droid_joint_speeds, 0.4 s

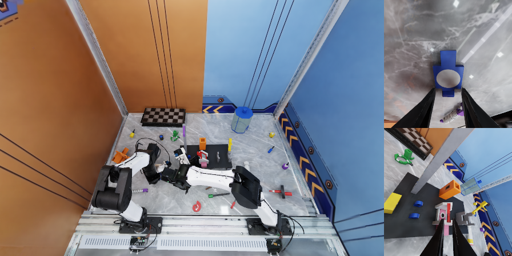R joints 71 126 101 -65 68 41, 287 43 147, 88 -31 -36, 4 -71 70, 14. L joints -8 90 47 -50 -3 48, 225 283 18, -4 5 -100, -83 -56 1, 47. Camera -131 52 897, 64 1 -77, 1 -100 -1

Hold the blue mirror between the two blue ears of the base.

[0.00, 0.00, 0.00, 0.00, 0.00, 0.00, 0.86, -0.01, 0.01, 0.01, -0.01, 0.00, 0.01, 0.95]
